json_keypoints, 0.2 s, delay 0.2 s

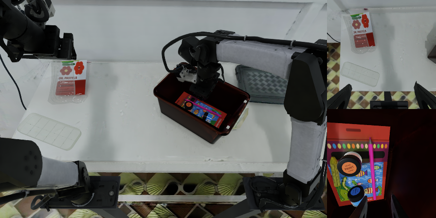R 334 -80 92, 17 -13 -98, 83 -52 21, 32. L 267 350 321, 48 0 -88, -2 -100 -1, 92. Camera -130 75 654, 58 -1 -82, 0 -100 2
{"right": {"points": [313.7, -64.6, 209.0, 312.1, -66.4, 86.2, 355.3, -93.6, 97.1]}, "left": {"points": [210.1, 350.2, 426.0, 266.5, 293.9, 320.3, 268.3, 405.7, 320.9]}}

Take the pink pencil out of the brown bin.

{"right": {"points": [313.3, -61.9, 204.6, 311.1, -63.9, 81.8, 354.4, -90.2, 92.4]}}
